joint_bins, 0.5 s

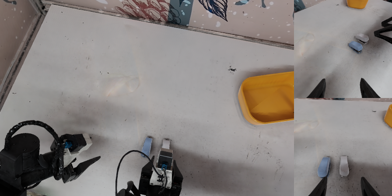R joints 73 94 52 -24 53 60, 224 -30 101, 82 -1 -57, 0 -100 2, 57. L joints -13 42 20 -19 29 23, 216 171 126, 54 -63 -56, -76 -65 -1, 58. Camera 157 5 760, 35 7 -93, 21 -98 0

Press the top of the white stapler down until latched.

done
